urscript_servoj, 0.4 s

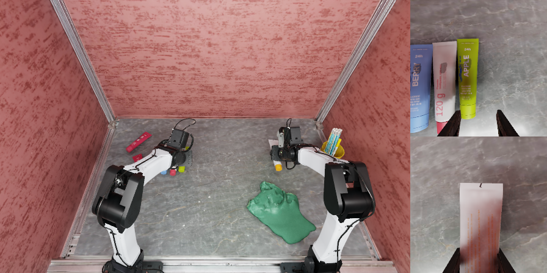R joints 3 109 70 -17 -3 8, 471 -268 68, 55 8 -83, -1 -99 -10, 34. L joints -20 106 71 -24 -4 -18, 427 156 84, 51 -12 -86, -5 -99 10, 39. Camera -113 64 898, 64 0 -77, 0 -100 1
servoj([0.0473, 1.9095, 1.2256, -0.2922, -0.0595, 0.1388]) # right
rq_move(162) # right
servoj([-0.3467, 1.8452, 1.2403, -0.4215, -0.0779, -0.3134]) # left
rq_move(150) # left

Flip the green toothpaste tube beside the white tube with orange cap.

servoj([0.0336, 1.9268, 1.2255, -0.2657, 0.0210, 0.0888]) # right
rq_move(255) # right
servoj([-0.3663, 1.9097, 1.2628, -0.4441, -0.1693, -0.2953]) # left
rq_move(151) # left
